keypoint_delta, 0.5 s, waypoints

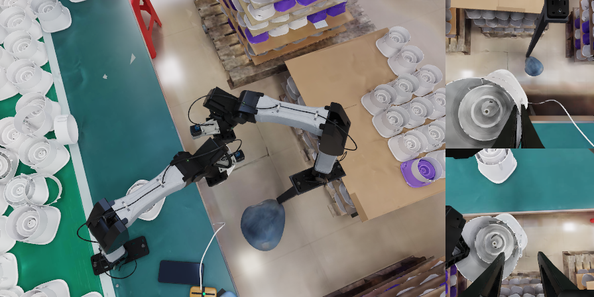R -38 917 336, -46 87 -16, -34 0 94, 53. L 1 950 227, 42 90 14, 37 -2 -93, 7. Camera 1374, 0 95 31, 100 0 0

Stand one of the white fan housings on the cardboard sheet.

R494510496500499501504501493 L504488504505496511511495498
